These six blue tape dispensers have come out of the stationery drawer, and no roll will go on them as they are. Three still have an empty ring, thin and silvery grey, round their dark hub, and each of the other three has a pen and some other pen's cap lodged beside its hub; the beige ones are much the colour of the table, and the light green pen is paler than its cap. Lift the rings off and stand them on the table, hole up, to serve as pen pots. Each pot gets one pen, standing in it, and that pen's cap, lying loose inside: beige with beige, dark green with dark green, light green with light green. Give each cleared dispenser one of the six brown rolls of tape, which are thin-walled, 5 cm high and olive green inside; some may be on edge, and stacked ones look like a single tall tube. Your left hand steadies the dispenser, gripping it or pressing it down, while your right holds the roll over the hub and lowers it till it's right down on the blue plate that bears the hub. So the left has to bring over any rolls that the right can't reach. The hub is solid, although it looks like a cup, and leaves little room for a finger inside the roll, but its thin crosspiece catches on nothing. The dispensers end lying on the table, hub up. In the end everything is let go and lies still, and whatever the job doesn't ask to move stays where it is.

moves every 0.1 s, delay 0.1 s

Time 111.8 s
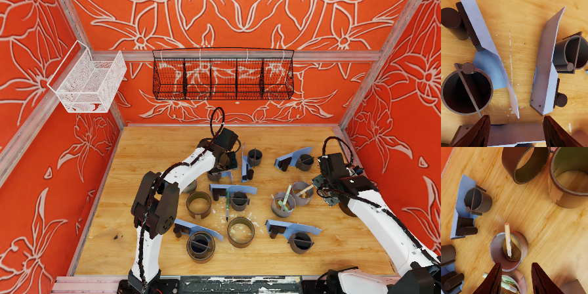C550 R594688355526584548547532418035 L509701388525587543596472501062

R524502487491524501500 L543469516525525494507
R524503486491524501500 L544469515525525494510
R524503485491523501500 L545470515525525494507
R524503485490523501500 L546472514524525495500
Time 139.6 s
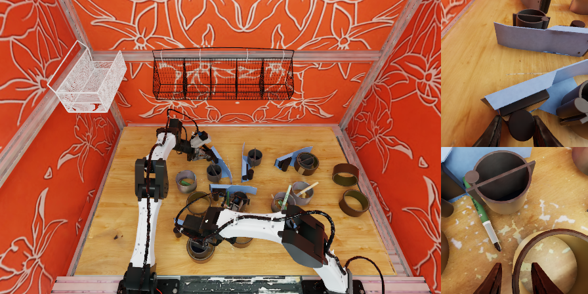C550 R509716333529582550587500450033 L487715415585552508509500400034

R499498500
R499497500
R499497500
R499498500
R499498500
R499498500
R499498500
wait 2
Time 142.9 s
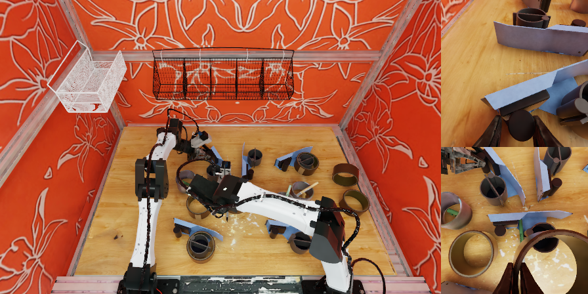C550 R500689353502580560600501496009 L487715415584553508509500400034

R471494523501467502492
R470493523501467503492
R469492522501467504492
R469491522502467504492
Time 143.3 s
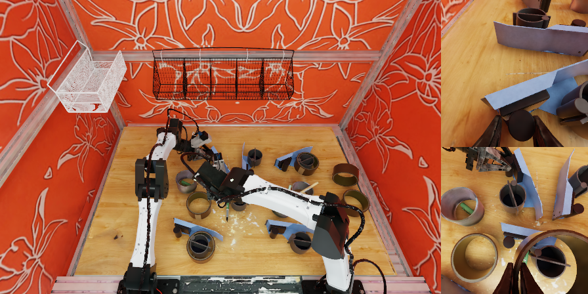C550 R497689360489581557597498522009 L487715415584553508509500400034

R468491521502466504492
R467491522502466504492
R466492525502467505492
R463493528502468505492
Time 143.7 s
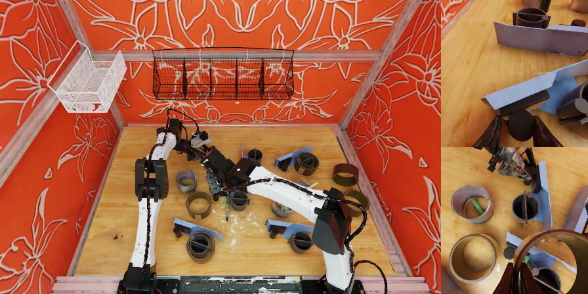C550 R495687366477582552589497545009 L487715415584553508509500400034

R462502532501469505492
R463508531501472504492
R468510521500477504492
R473514513499483503492
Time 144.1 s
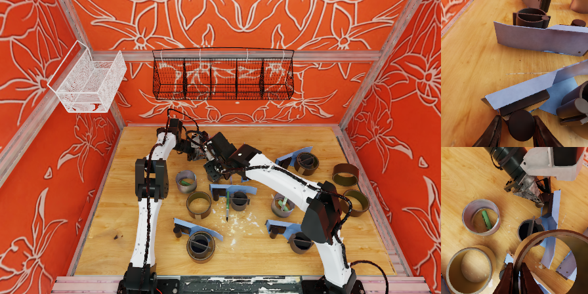C550 R489687378464581546576497565009 L487715415584553508509500400034

R476515508498487503492
R477516508499489503492
R479517508498491504492
R481515507499493504492
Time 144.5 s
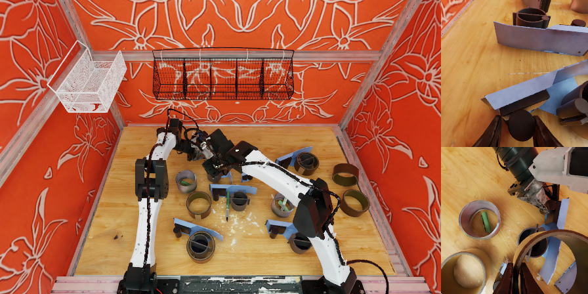C550 R487690380462582543571496570009 L487715415584553508509500400034

R481512508499494505492
R482510509499494505492
R481509509500494505492
R482511509499495505492
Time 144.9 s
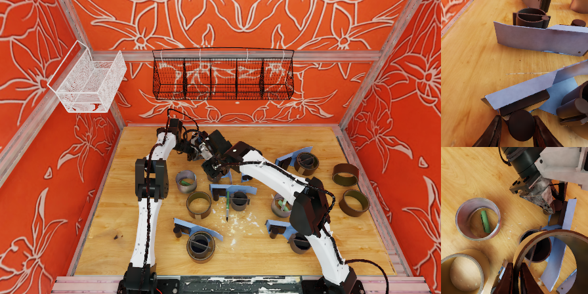C550 R486693381462583541569496572009 L487715415584553508509500400034

R483510507499495505492
R484508506499495505492
R485506504499496505492
R485504504500496505492
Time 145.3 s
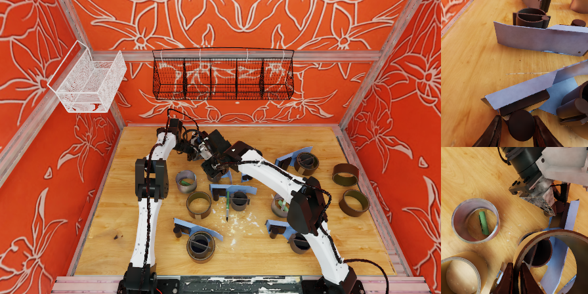C550 R486695382462583540568496573009 L487715415584553508509500400034

R484504503500496505492
R484504503500496505492
R486504503500497505492
R489501503500497504492
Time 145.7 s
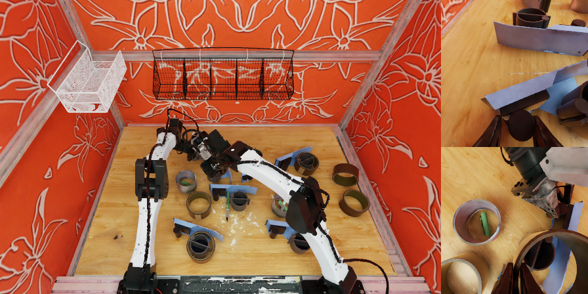C550 R484696382460583539567498574009 L487715415584553508509500400034

R492497503501498504492
R495496502501499503492
R499497502
R501498501
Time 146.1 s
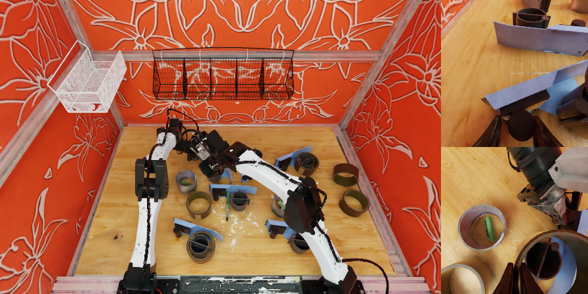C550 R481696383456582538566500576009 L487715415584553508509500400034

R502499500
R502500500
R502500499
R502500499
R502500499
R502500499
R502500499
R502500499
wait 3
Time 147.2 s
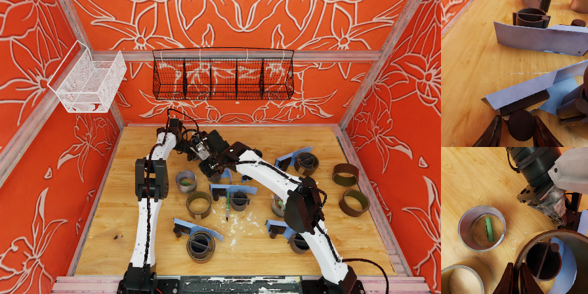C550 R482697383456582538566500575009 L487715415584553508509500400034

R501498500
R501497500
R501497500
R498505503502501501492
R495514505503501503492
R495523504503501502492
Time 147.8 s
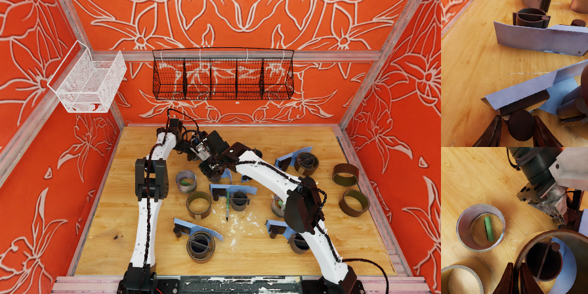C550 R482700383457582537566500575009 L487715415584553508509500400034

R494521503503501503492
R492511505504501504492
R492507505504501504492
R493505505504501504492
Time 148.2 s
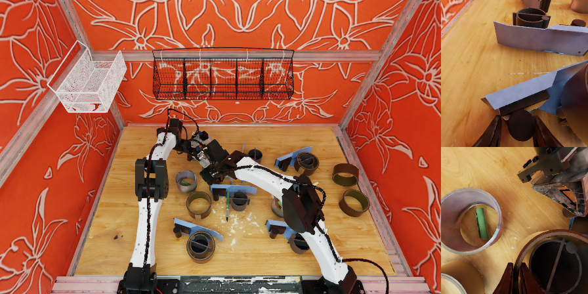C550 R483709382458583536566500575009 L487715415584553508509500400034

R494506504503501503492
R495506503502501502492
R495502503502501502492
R496504502
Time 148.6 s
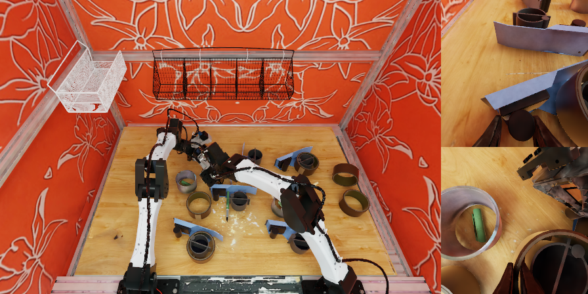C550 R482712383457582538566500575009 L487715415584553508509500400034

R498508501
R498510500500501500492
R498509500
R497506501
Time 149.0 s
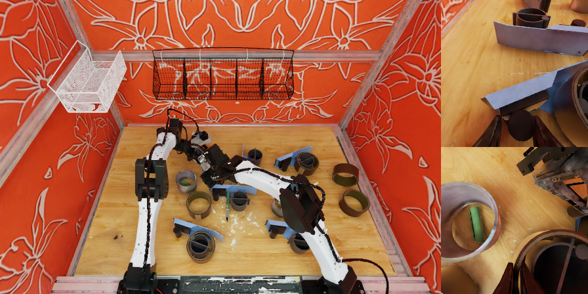C550 R482714383457582538566500575009 L487715415584553508509500400034

R497506500
R497503501
R496502501
R497503500
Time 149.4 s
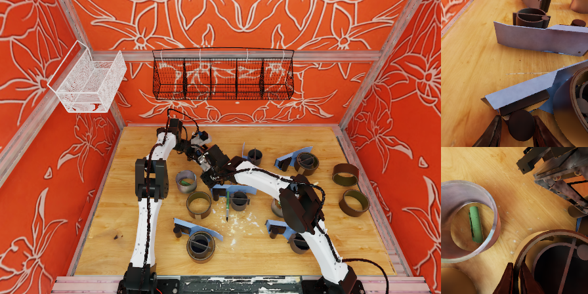C550 R482714383457582538566500575009 L487715415584553508509500400034

R497503500
R497503499
R498504499
R498504498
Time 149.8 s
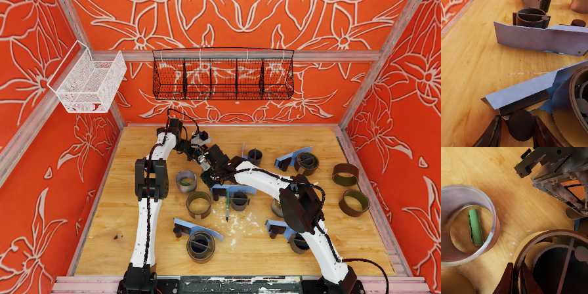C550 R482714383457581539567500574009 L487715415584553508509500400034

R498504498
R499504498
R499504499
R500504500
R500504500
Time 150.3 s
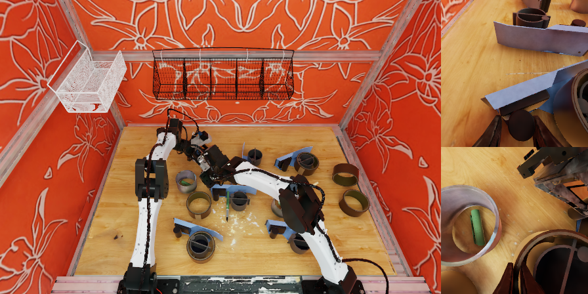C550 R482714383457581539567500574009 L487715415584553508509500400034

R500504500
R500503500
hold
hold
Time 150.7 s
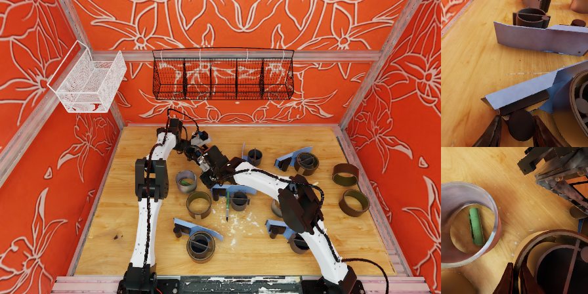C550 R482715383457582539567500574009 L487715415584553508509500400034

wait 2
R500503501
R500507501
R500507500
R501507500
R502506499499500499514 L500500500500500500514
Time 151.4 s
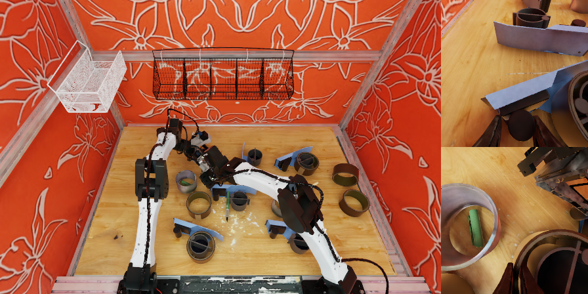C550 R481715383456581540567500574009 L487715415584553508509500400034

R502506499499499499507 L500500500500500500512
R502507498499499499505 L500500500500500500511
R503506499
R503506499
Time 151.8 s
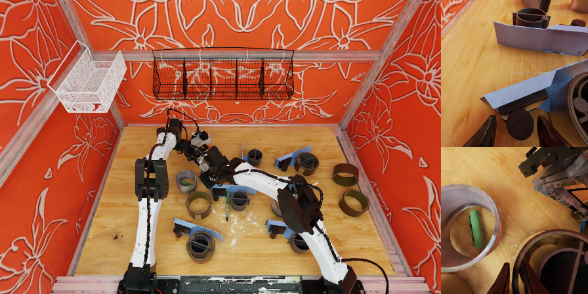C550 R481716383456581539567500575016 L487715415584553508509500400046

R503504499
R502503500
R503487499 L494494497
R505471497499500499500 L489488494499501500500
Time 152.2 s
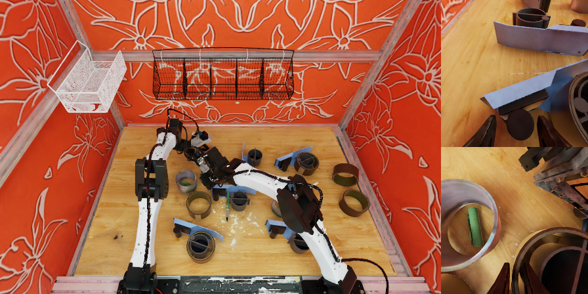C550 R481717383457581539567500575016 L487715415584553508509501400046

R505468496 L489486493
R502454495501497501500 L483477494500501500500
R499443495503494503500 L479473495501500500500
R497441490505487505500 L476470496503500500500
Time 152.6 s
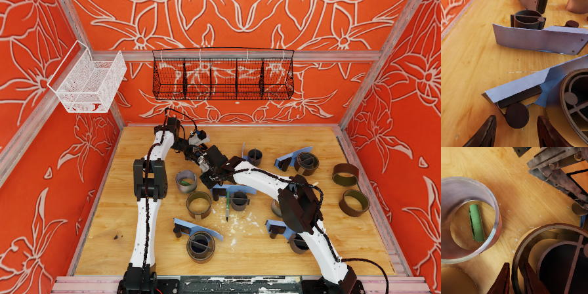C550 R482715382459583537566500575016 L484712414584554507507501400046

R494441485506481506500 L475469496504499500500
R496449479506476506510 L475469493504498500500
R498462476504473504510 L474468489505497499500
R501474474502473502515 L472464481504495499500
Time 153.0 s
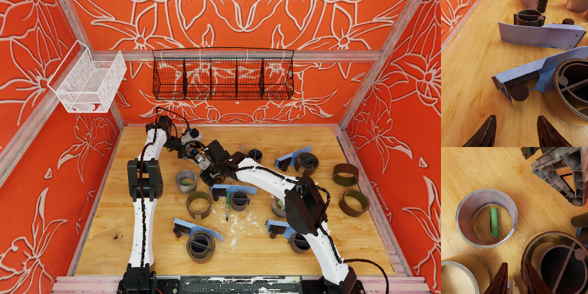C550 R480706378451581532553498585023 L476709414584554509509502400046

R502479476502473501510 L469461478505494499500
R504480476501474501508 L468462477506493500500
R503478476502475502500 L468465476506493500500
R503476479501480502500 L476473481505495500500
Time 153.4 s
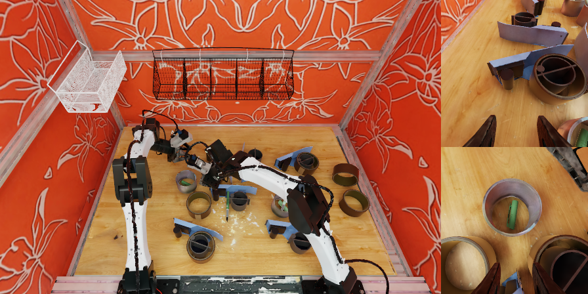C550 R481707373445582518529498596037 L465702405583554515517501401046

R502481479501481502494 L479479482505496500500
R502484480500481502494 L481484482504496500500
R501486481499482502500 L482487480502496500500
R501489484499486501500 L484489485502497500500
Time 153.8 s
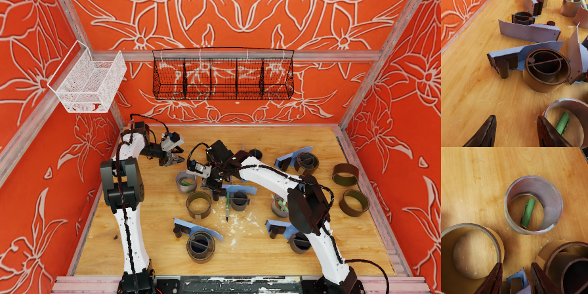C550 R481707369444582509512498599032 L459701399582554519522501402046

R500491487498489501500 L489491490503498500500
R498492489498492501500 L493495491502499499500
R498493491498493501500 L495496491
R498496492498494501500 L495494493501499499500
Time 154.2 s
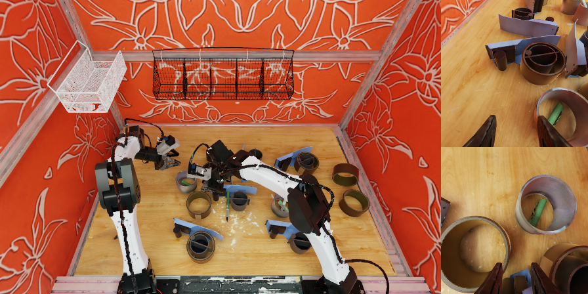C550 R481707367443582505506497600032 L456702397582554520524500403046

R498498492497495501500 L494494493
R498499492497495501500 L495495493
R498499492497496501500 L495496492500499499500
R498497492497496501500 L497494494
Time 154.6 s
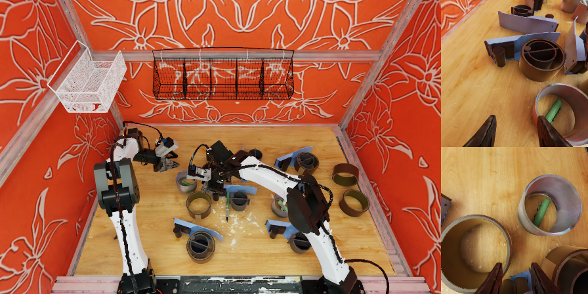C550 R481709366444582504502497600032 L454704396582554520524499403046

R499496493497497501500 L498492495
R499496494497497501500 L499491495
R499496494497498501500 L499491495
R499496494497498501500 L499491495
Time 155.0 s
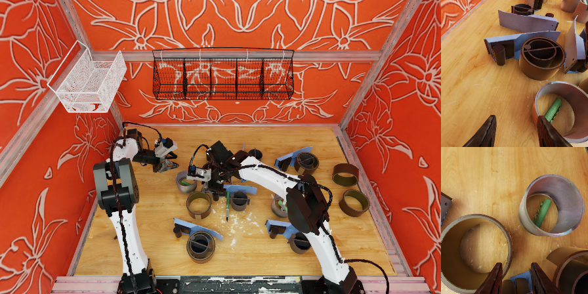C550 R481709366443582503502497600032 L454704396582554520524499403046

R499495494497498501500 L499491495
R500495495497498501500 L499491496
R499495497 L500491497
R499496499 L500493498
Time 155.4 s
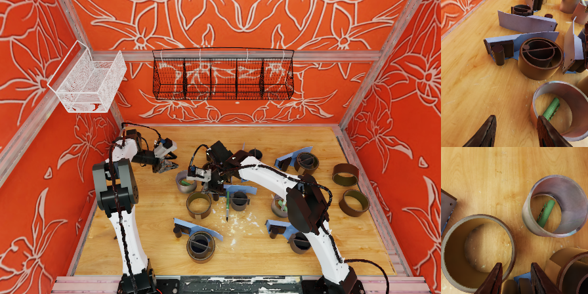C550 R481708365443582501500499600032 L453703395582553521525499403046

R500499499 L500498498
hold
L500503499
L500502499
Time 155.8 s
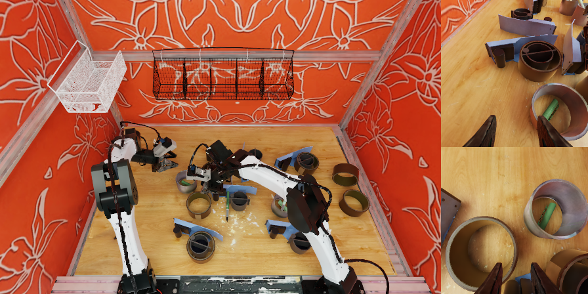C550 R480707364442582499499500600032 L453701395582553521525501403046

L500502499
L500502499
L500502500
L500502500
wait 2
R495506501 L500502500
R490511501501501500500
R487515502
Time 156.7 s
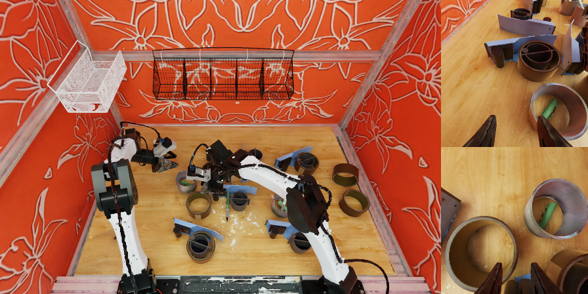C550 R480708364443582499499501600032 L454701395582553521525500403046

R485513502
R485509501
R486506502
R487505503502502501500
